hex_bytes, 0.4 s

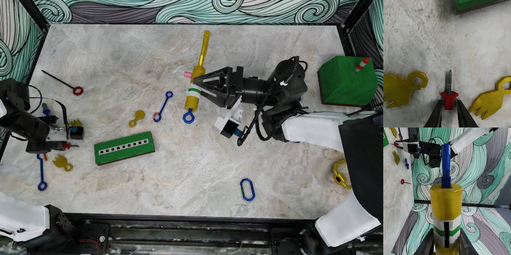R 10 467 324, -99 -7 10, 5 -99 -16, 28. L -399 682 265, 14 99 1, 1 0 -100, 19. Camera 698, -2 91 42, 100 2 0

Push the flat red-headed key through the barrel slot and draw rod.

800800800800800800FFF8017FB7FE800800800C70
